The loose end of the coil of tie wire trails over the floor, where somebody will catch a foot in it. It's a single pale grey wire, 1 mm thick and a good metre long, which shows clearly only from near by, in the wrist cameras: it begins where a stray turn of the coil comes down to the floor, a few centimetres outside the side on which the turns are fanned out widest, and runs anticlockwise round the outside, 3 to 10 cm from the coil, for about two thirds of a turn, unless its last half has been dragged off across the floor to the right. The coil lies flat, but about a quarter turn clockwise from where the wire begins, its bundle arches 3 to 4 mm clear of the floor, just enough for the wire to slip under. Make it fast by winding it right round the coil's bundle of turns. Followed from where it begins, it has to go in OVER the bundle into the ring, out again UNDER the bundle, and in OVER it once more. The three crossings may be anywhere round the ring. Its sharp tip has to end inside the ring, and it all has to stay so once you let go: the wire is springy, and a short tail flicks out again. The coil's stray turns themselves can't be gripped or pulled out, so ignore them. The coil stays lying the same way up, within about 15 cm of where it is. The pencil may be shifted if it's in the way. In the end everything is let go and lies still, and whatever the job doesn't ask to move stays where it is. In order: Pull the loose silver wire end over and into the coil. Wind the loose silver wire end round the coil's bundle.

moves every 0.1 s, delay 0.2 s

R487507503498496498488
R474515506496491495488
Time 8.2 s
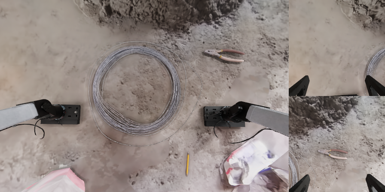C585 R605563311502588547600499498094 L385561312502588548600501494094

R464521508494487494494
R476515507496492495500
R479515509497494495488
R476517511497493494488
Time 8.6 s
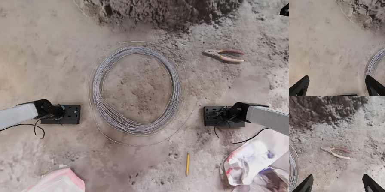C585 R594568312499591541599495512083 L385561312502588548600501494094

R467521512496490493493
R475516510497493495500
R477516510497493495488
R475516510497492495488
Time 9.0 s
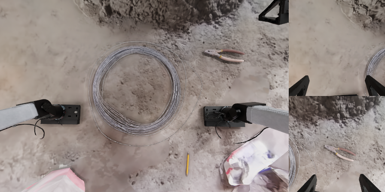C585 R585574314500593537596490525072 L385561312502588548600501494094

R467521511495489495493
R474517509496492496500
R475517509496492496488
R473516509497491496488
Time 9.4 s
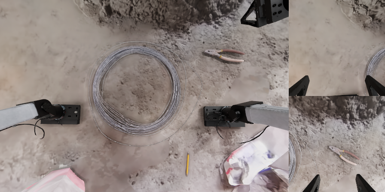C585 R576579317501595532592487536060 L385561312502588548600501494094

R465520510496488495493
R473514509497491497500
R473512510498490497488
R471510512498489497488
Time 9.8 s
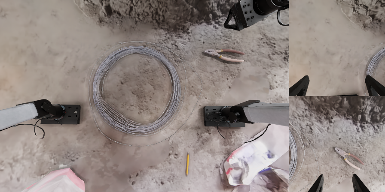C585 R567587318502597525587486547049 L385561312502588548600501494094

R463513513498486497494
R471511510498489497500
R472512508497488497488
R470512510497487498488
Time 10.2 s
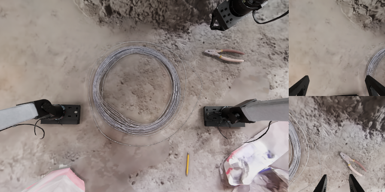C585 R557592321503598521581485557038 L385561312502588548600501494094

R463515511496485497493
R472514506496488498500
R471514505496488498500
R469513506496487499500
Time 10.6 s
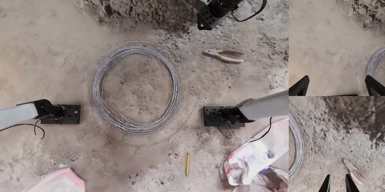C585 R548597324503598518572485568027 L385561312502588548600501494094

R461516508496484499500
R470516503495487499500
R471518501495486499500
R468517503496486501500
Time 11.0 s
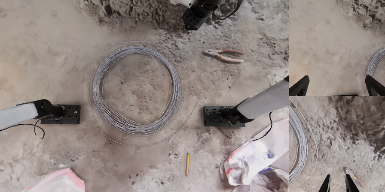C585 R538603327503599516563486577027 L385561312502588548600501494094

R461519506497483502500
R467517503497486502500
R468520503497485502500
R467521504498485503500
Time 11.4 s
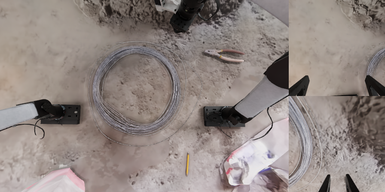C585 R529609329501599513552488585027 L385561312502588548600501494094

R463523506499483504500
R468521504498486503500
R473519503496487502500
R477516503496489501500
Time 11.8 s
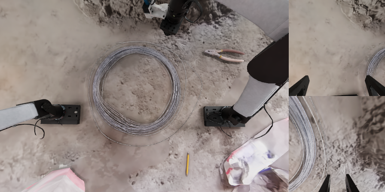C585 R521616330498599512540490591027 L385561312502588548600501494094

R480516500495491499500
R484516495493492498500
R489512492493494498500
R493511491493495497500
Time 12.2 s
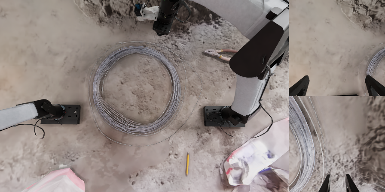C585 R514620334496599511532491594027 L385561312502588548600501494094

R496509491492497497500
R494510492492498496500
R495511490492498496500
R496512488491498495500
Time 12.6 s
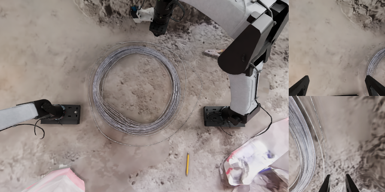C585 R512622335497600509530493595027 L385561312502588548600501494094

R498512487491499494500
R498510488492499495500
R502509486492499496500
R504506485492499496500
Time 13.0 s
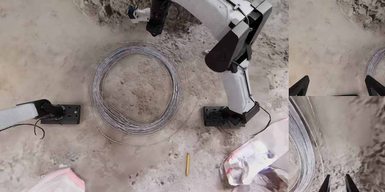C585 R509624336499600506529494596027 L385561312502588548600501494094

R503504487494499497500
R501504489495499498500
R502506489495499498500
R501506490495500498500
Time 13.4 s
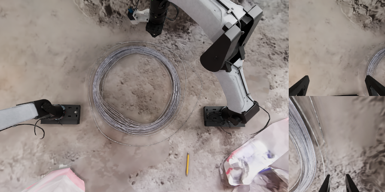C585 R510624335501600504528496596027 L385561312502588548600501494094

R501506493496500499500
R500504496
hold
hold
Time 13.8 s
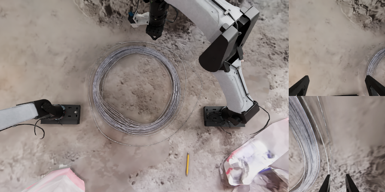C585 R510626332503600499528500596027 L385561312502588548600501494094

R499498501
R499498502
R499498502
R499498502
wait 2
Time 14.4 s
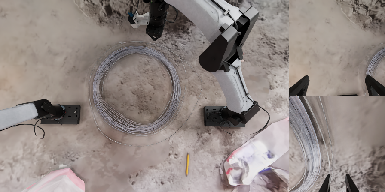C585 R510626332502600499528500596027 L385561312502588548600501494094

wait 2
R500503499500499500500
R500506498
R500507497
R498504498501497501500
R496499500503497502500
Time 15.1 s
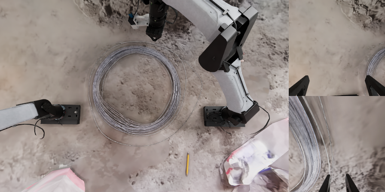C585 R511629331504600497528502596027 L385561312502588548600501494094

R495494500504497503500
R495491500504496503494
R494488501505496504494
R494486503505496504500
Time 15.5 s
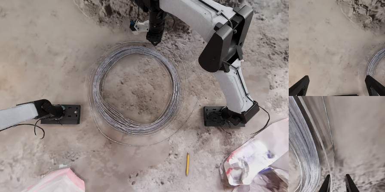C585 R511634329506600495527503596024 L385561312502588548600501494094

R495488503505497504500
R496490504505498504500
R497491503504498503500
R496491504504498503500
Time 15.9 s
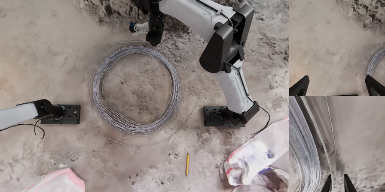C585 R511636329505600496525503597021 L385561312502588548600501494094

R496491504504498503500
R497492503504498503500
R498495502503498502500
R498497502503498502500
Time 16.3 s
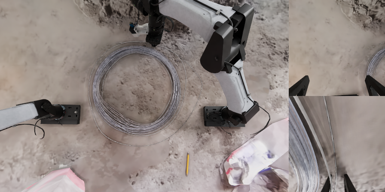C585 R510637330504600497525502597021 L385561312502588548600501494094

R498499502503498502500
R498502501503498502500
R500500500500500500500
hold
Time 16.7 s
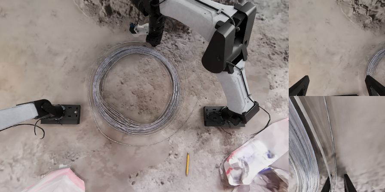C585 R510637330503600498525501597021 L385561312502588548600501494094

hold
hold
R502502498
R501503498
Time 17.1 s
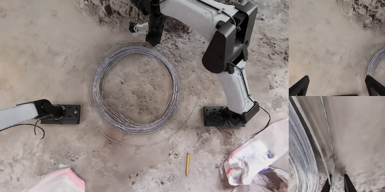C585 R510636330503600498525501597021 L385561312502588548600501494094

R501502499500500500478
R500501500500500500478
R500501500500500500493
hold
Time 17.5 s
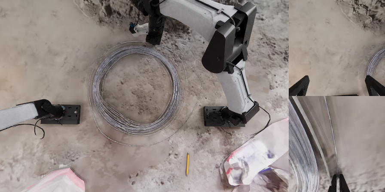C585 R510637330503600498525501597001 L385561312502588548600501494094

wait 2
R500495500501500501499
R500489500502500502499
R500475500504500504499
R500461500506500505499
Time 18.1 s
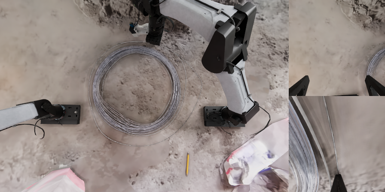C585 R510637330503600498525501597001 L385561312502588548600501494094

R499445501508500507499
R496431504510500509499
R497442504509500508499
R498459502506500505499
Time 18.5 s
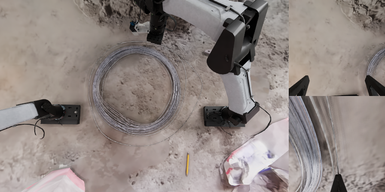C585 R510629330500600502525498597001 L385561312502588548600501494094

R499476501504500503499
R499483501502500502499
R499484501503500502499
R499483501503500503499
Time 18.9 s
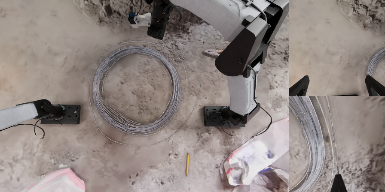C585 R510623330497600505525496597001 L385561312502588548600501494094

R498485502503500503499
R498486502503500502499
R499491501
R499496501
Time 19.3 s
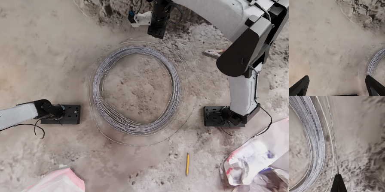C585 R510619330496600506526495597001 L385561312502588548600501494094

hold
hold
hold
R498489492502501503499
R497479482504503505499
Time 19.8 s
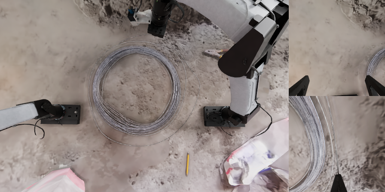C585 R510619330495600507525495597001 L385561312502588548600501494094

R494469465503505503499
R489463456501508502499
R488477454498509499499
R496497452494509495499
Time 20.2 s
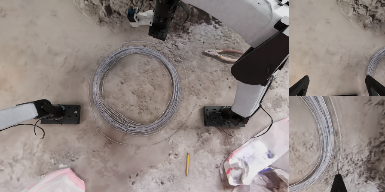C585 R507608321491599511527492596001 L385561312502588548600501494094

R502509454492510492499
R504513455492510491499
R502511456494510492499
R501509455495510493499
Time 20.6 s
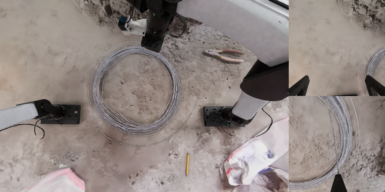C585 R504605306495600506532496595001 L385561312502588548600501494094

R501508455496510494499
R501508456497510495499
R500509457497510495499
R501508473498508496499
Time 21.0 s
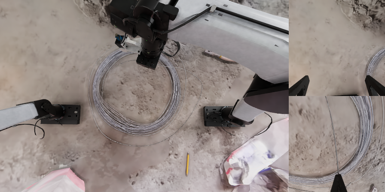C585 R502606290499600502537498593001 L385561312502588548600501494094

R500514474498509496499
R502520472498509496499
R501524466498510495499
R497531469498509497499
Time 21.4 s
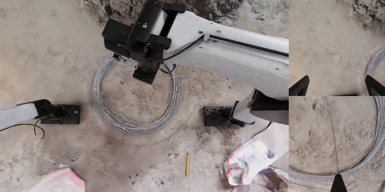C585 R501608280503600501542498591001 L385561312502588548600501494094

R495537477499509498499
R497541486498509499499
R496534492499508500499
R495532494499506500499
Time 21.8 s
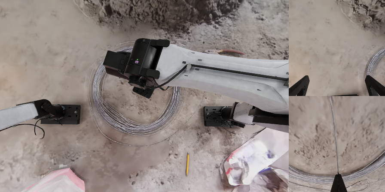C585 R501617270507600499547498588001 L385561312502588548600501494094

R495530494499503500499
R497531494
R500531495499502498499
R500529495499502497499
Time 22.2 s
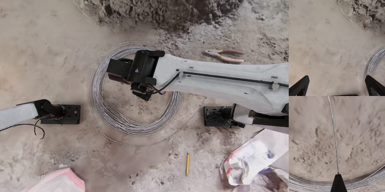C585 R500622268504600499550499587001 L385561312502588548600501494094

R501529495499502497499
R502528496499501496499
R504530496499501496499
R504530497498501495499
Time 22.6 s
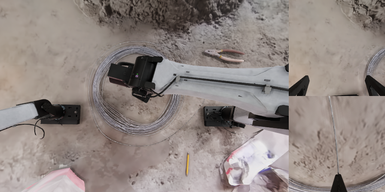C585 R499624267503600499551499586001 L385561312502588548600501494094

R505528497498501495499
R505525498498501495499
R506522498499501496499
R506521497499501495499
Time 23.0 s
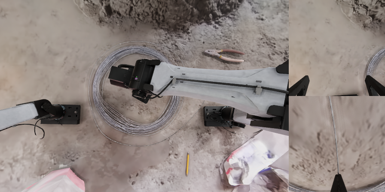C585 R498627267503600499551499586001 L385561312502588548600501494094

R506521497498501495499
R505517498499501496499
R504511499
R502504500
